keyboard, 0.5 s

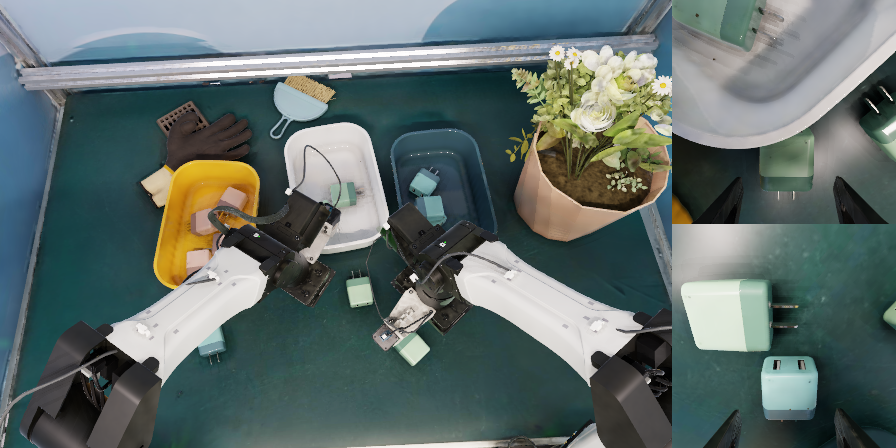R 133 796 185, 0 100 0, -68 0 74, 62. L -67 798 236, 15 97 21, 82 -1 -57, 62. Camera 847, -2 92 38, 100 2 0

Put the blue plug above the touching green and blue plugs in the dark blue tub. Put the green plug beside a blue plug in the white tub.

R> d1 f32 s1 L> d2 f28 w3
